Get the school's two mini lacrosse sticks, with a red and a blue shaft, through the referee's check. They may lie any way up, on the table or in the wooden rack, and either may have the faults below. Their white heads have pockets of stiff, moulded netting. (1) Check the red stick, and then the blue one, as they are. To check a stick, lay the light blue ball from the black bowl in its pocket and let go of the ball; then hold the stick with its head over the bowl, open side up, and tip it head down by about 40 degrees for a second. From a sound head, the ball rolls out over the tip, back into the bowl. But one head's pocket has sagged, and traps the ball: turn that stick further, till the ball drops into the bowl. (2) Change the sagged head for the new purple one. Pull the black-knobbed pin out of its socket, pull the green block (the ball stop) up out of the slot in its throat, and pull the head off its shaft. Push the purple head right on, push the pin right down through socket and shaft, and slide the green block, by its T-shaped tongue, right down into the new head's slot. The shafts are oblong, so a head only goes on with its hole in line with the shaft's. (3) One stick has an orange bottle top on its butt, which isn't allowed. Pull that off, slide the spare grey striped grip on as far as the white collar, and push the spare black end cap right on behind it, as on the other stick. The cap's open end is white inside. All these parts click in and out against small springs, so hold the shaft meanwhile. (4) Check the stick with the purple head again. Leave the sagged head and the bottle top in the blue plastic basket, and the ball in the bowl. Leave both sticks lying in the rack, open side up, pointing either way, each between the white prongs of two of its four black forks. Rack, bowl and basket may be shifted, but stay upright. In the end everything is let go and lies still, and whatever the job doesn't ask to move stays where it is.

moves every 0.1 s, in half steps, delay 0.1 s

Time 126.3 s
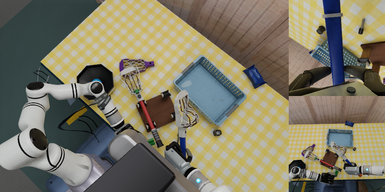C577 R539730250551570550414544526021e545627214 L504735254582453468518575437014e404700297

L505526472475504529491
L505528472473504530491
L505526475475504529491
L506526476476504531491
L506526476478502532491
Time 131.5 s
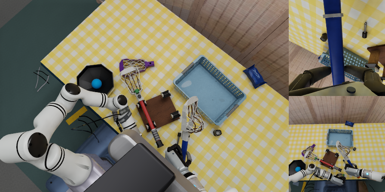C577 R541738247558567546419540544021e553637211 L513764241577564500500500400026e430701298

L466454518510510497500
L460444521512512495500
L461446522515512493500
L462444527518512490500
L464442528519510489500
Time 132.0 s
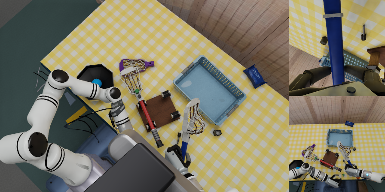C577 R541739247558568545420539545021e554639210 L504752245580561499491510401026e422690307

L474438528524506482500
L482436528526504475500
L493440529528500471505
L501448528528498471505
L508456528528496471505
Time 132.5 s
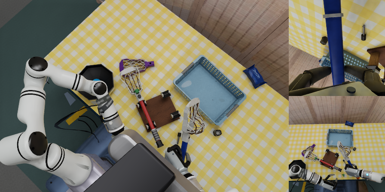C577 R541739247558568545420539545021e554639210 L499737252590544507491533406028e410676312

L513460528528496471500
L519466529526494472505
L520470530528494474500
L523474530529492473505
L526474530529492473500
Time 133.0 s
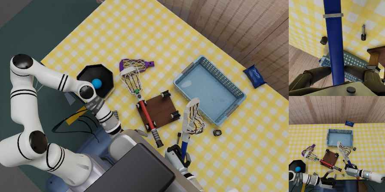C577 R541739247558568545420539545021e554639210 L503729259597518518506555417031e403670312

L527478529528492474505
L529482528530494474500
L528484524532494476505
L528484521532494476500
L527484516533496477505
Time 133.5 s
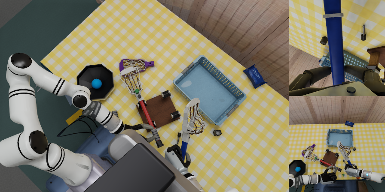C577 R541739247558568545420539545021e554639210 L510724266596490526525572435033e403667313

L527488514534498479505
L529488509534498479505
L528492508534498482500
L527496504533496483505e595484498
L527500501532496486505e587502494
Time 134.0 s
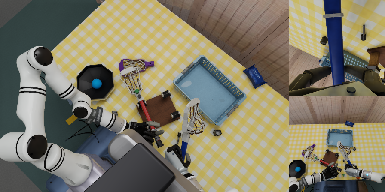C577 R541739247558568545420539545021e554639210 L517721270591464521541582460035e420660315

L527500498534498487505
L526504499534498487505
L526508499534500487500
L526510499535500489500
L527512498536500490500
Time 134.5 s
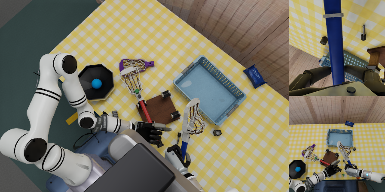C577 R541739247558568545420539545021e554639210 L523721270585448507552584487037e437664313

L527516495535502491500
L525518495536502493500
L525518495537504495500e552518472
L526522494537504495500e552516469
L528522492539504496500
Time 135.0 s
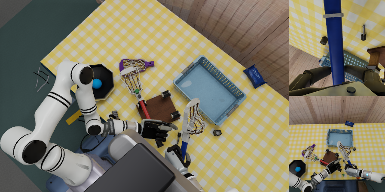C577 R541739247558568545420539545021e554639210 L530725270581443487558580514038e448670307

L523522491534504497500
L522518492530504495500
L516516494524502498500
L512510490516502500500
L510506487510502499500
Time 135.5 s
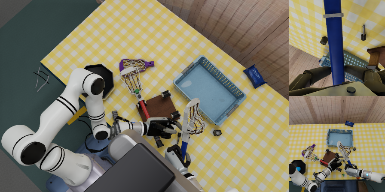C577 R541739247558568545420539545021e554639210 L535729268579447469561572533038e456674301

L510506487510502499500
L510506487510502499500
L511504485512500498500
L509502489507500499500
L505502493
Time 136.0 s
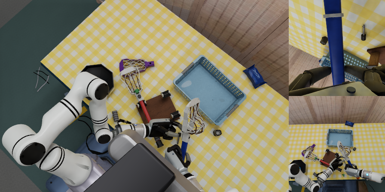C577 R541739247558568545420539545021e554639210 L537730265578449464562568539038e459676298

hold
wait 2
L509496495
L515492493
L516490491500502500500
L513492494
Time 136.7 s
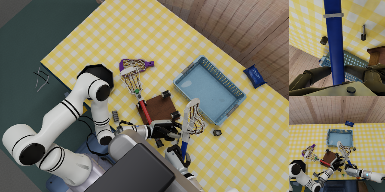C577 R541739247558568545420539545021e554639210 L539730264578450463562568539038e461675297

L509496498
L509496498
L512494498503502500500
L513492494
L509494498
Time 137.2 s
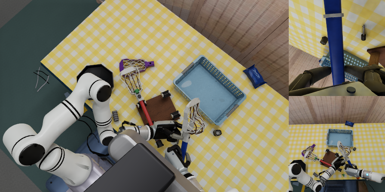C577 R541739247558568545420539545021e554639210 L541728263578450462562568539038e462674297

L504498499500500500460
L501500502500500500460
L501500502500500500481
L500500500500500500481
L500500500500500500481
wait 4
L500500500504504502490
L500500500508506501490
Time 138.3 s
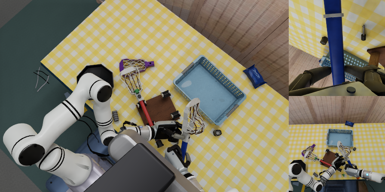C577 R541739247558568545420539545021e554639210 L542728263578450461563568539024e463673296

L502492512506504500490
L503484521
L503480529
R500504494 L504478536
R501506492 L507474542
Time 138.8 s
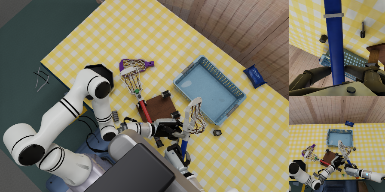C577 R540737248557568546419537546021e554639210 L542726264577453457563568537024e462668298

R501510489 L508470546502494496490
R502510490 L506472545503496497490
L501482526
R501496504 L500490516
R500498503 L498498504
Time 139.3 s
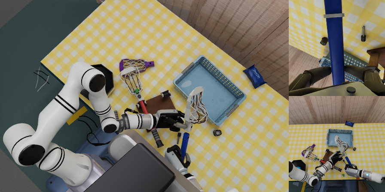C577 R540739246558568545419539545021e554639210 L543721273577452458563567540024e459661302

L499502498
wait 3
L506498529508504504490
L512494558516508510490
L519486575527512514490
L523484564533516517490
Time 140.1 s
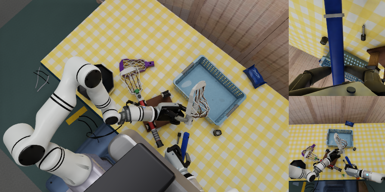C577 R540739247558568545419539545021e554639210 L545720281578459452561567542024e457655303

L524484559534518518490
L522482557532518520490
L521484556532518520490
L521484556534516518490e494460490
L523484554534516518490e490476498
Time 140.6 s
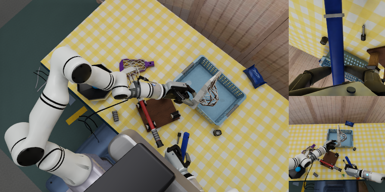C577 R540739247558568545419539545021e554639210 L550717296573488433557564551024e453640303

L524484553534518518490
L521484553534518518490
L518486558534516518490
L518486555530512517490
L520488548527510516490
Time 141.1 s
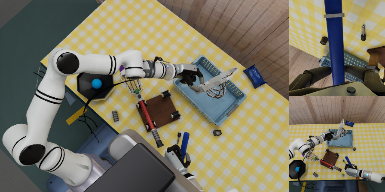C577 R540739247558568545419539545021e554639210 L555713309560523424557555561024e447644307

L521488540527512516490
L524484532529514515490e541516481
L523484527529514512490
L522486526532516513490
L520488517532516513490
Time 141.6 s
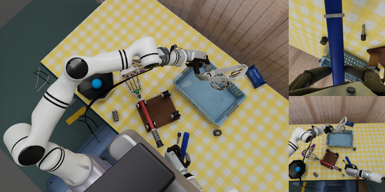C577 R540739247558568545419539545021e554639210 L559711321545552428558544568024e454648304

L521488509532516510490
L517492501533516508490
L513496497535516507490
L507498489538516507490
L502498487539516506490
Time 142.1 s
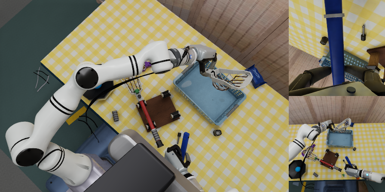C577 R540739247558568545419539545021e554639210 L563710323532575441564529571024e461645298

L493504480541516505490
L485510470542516503490
L476524468546516505490
L470534473548516507490
L473550502546514508490
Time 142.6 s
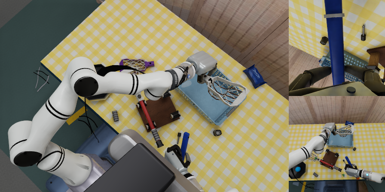C577 R540739247558568545419539545021e554639210 L560713317526591466570506571024e463636292

L484558527541510508490
L488550529528504505490e520534493
L493546532520502504490e519534494
L499544545521504503490
L499554551521502503490
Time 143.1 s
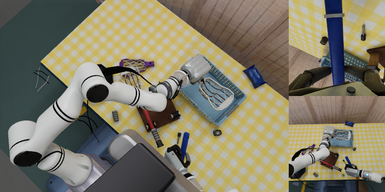C577 R540739247558568545419539545021e554639210 L557724323521597491574490566024e467643291

L495540538514502504490
L498536528511502504490
L500534531513502502490
L498542528511500504490
L498534523510500502490
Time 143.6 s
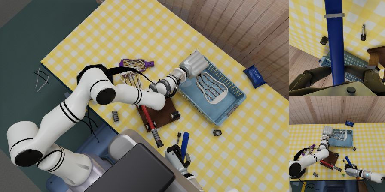C577 R540739247558568545419539545021e554639210 L556734333518598503575484564024e469654291

L500522513507502502490
L500520503
L499518498e511512485
L498522494501500502490e513512484
L500516494
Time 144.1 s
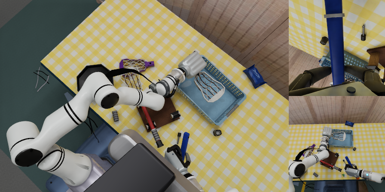C577 R540739247558568545419539545021e554639210 L556740335517598507576482563024e471660290

L502514493503500500490
L499514496
L499516496
L499510498
hold
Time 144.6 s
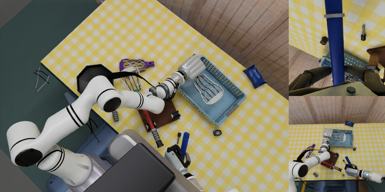C577 R540739247558568545419539545021e554639210 L556743334517598509576482562024e472663288

Le506498492
Le506498492
hold
hold
hold
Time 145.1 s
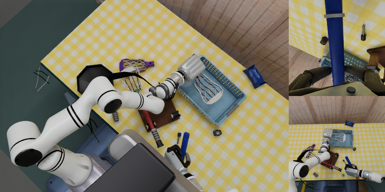C577 R540739247558568545419539545021e554639210 L556744334517598509576481562024e472663287

hold
hold
hold
hold
L500528500
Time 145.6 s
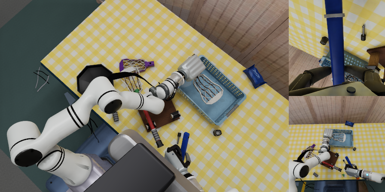C577 R540739247558568545419539545021e554639210 L556744334517598509576481562024e472664287

L500550500
L496556498
L497544500
L498534504
L497532500
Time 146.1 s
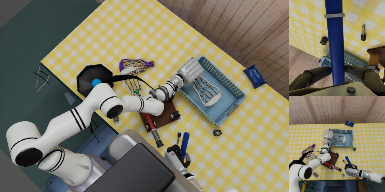C577 R540739247558568545419539545021e554639210 L557753334517598509576481562024e472673284

L498526501e503528482
L497518503e503520485
L498514501
L500514500
L497518503
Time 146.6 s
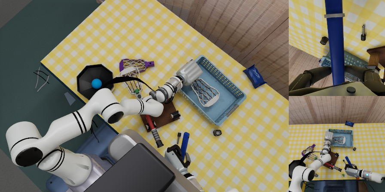C577 R540739247558568545419539545021e554639210 L557758334517598509576481562024e472679281

L496518501
L497516503
L497510503
L496506501
L497502503
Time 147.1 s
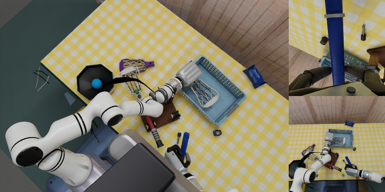C577 R540739247558568545419539545021e554639210 L557761333517598509576481562024e471683280

L497500503
L498500504
L498500504
L498498504
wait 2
L501498502
